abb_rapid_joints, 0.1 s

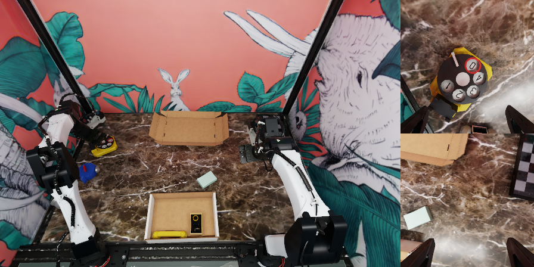R joints 4 77 71 -53 -3 -5, 330 -270 193, 49 8 -87, 17 -99 0, 83. L joints 19 128 117 -64 12 42, 481 428 98, 30 -13 -94, -42 -91 -2, 95. Camera -126 -58 870, 64 -1 -77, -1 -100 0
T_ROB_R: MoveAbsJ [4.2,76.6,70.6,-53.2,-3.2,-4.7], vmax, fine, tool0;
T_ROB_R: g_MoveTo 83.5;
T_ROB_L: MoveAbsJ [18.7,128.3,117.3,-63.9,12.5,42.1], vmax, fine, tool0;
T_ROB_L: g_MoveTo 95.2;

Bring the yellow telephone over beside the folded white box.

T_ROB_R: g_MoveTo 82.8;
T_ROB_L: MoveAbsJ [19.7,129.9,119.9,-65.0,14.0,43.7], vmax, fine, tool0;
T_ROB_L: g_MoveTo 96.2;
